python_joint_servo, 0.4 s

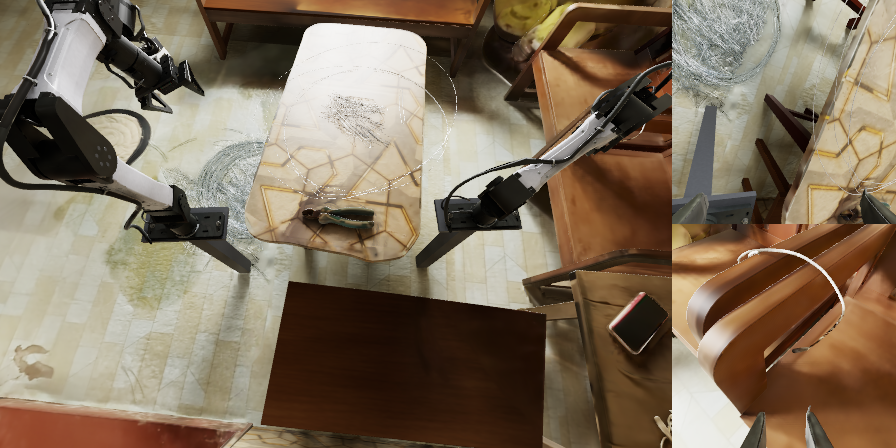R joints -59 147 76 41 1 -6, 307 -908 -63, 45 -75 -49, -83 -55 8, 22. L joints 2 81 79 -82 19 -13, 251 353 200, 12 -32 -94, 22 -91 34, 91. Camera -292 4 785, 34 -1 -94, -4 -100 0
right.servo_j([-1.025, 2.563, 1.333, 0.715, 0.010, -0.096])
right.gripper.move(0.022)
left.servo_j([0.030, 1.413, 1.372, -1.423, 0.336, -0.232])
left.gripper.move(0.091)

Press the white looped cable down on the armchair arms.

right.servo_j([-1.087, 2.780, 1.610, 0.666, -0.081, 0.253])
right.gripper.move(0.008)
left.gripper.move(0.092)
